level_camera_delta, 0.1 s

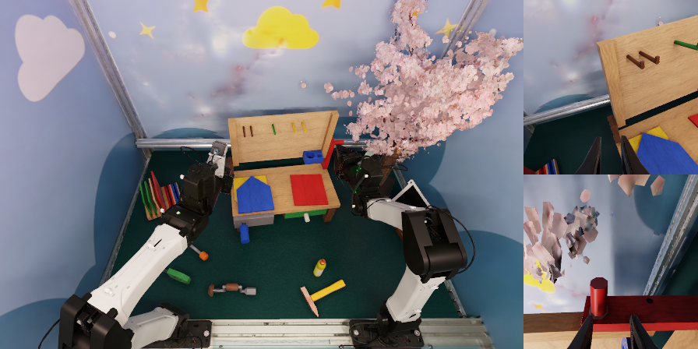R 279 657 650, -25 4 97, 1 100 -4, 36. L -110 562 508, 15 21 97, 97 18 -19, 19. Camera 897, 1 77 63, 100 -1 0

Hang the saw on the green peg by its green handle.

R511483464495502499501 L492533473486519521507
